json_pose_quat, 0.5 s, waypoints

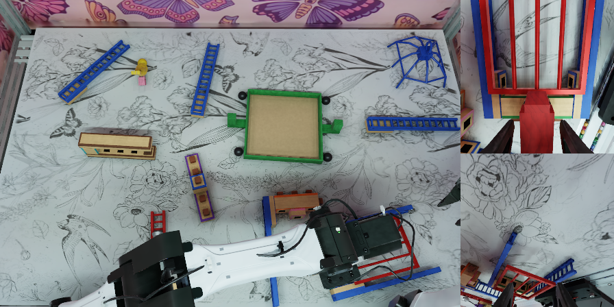R 212 -429 102, -6 27 -96, -74 -65 -13, 43. L 126 -197 69, 6 -25 -97, -97 -25 1, 50. Camera 3 2 866, 40 0 -92, 0 -100 0
{"right": {"position": [0.212, -0.429, 0.102], "rotation": [0.110, -0.906, 0.401, 0.085], "gripper": 0.043}, "left": {"position": [0.126, -0.197, 0.069], "rotation": [0.083, 0.783, -0.609, 0.099], "gripper": 0.050}}

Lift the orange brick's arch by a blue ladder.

{"right": {"rotation": [0.111, -0.905, 0.401, 0.085], "gripper": 0.044}, "left": {"position": [0.126, -0.195, 0.079], "rotation": [0.085, 0.782, -0.608, 0.104], "gripper": 0.051}}
